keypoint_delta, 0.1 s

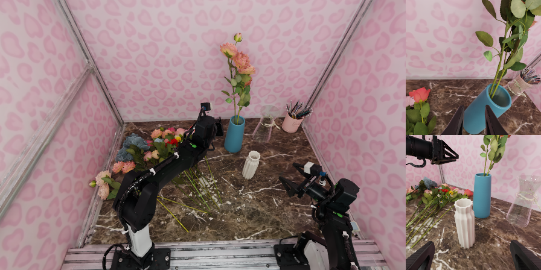R 334 672 356, -63 9 77, 77 0 64, 91. L 52 596 575, 34 25 91, 91 -32 -25, 26. Camera 876, -1 77 63, 100 1 0

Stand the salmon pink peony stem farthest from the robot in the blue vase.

R500500500497500497503500503 L474490489473540502480539486
